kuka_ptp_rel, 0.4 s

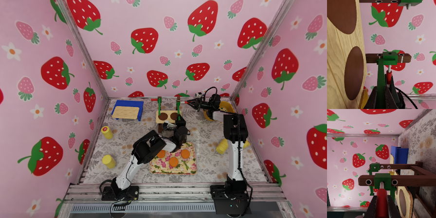R joints 2 138 92 45 -74 90, 545 -124 171, 25 97 0, 0 0 -100, 16. L joints -53 132 72 61 -53 -89, 437 -48 144, 100 0 1, -1 0 100, 12. Camera -116 63 893, 64 0 -77, -1 -100 0

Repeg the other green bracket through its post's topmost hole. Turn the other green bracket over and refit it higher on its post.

R: PTP_REL {A1 -1.13, A2 0.13, A3 0.38, A4 -0.31, A5 -1.08, A6 -0.08}
R: GRIP(0.0)
L: PTP_REL {A1 0.05, A2 0.30, A3 0.23, A4 0.21, A5 0.11, A6 -0.03}
L: GRIP(0.0)
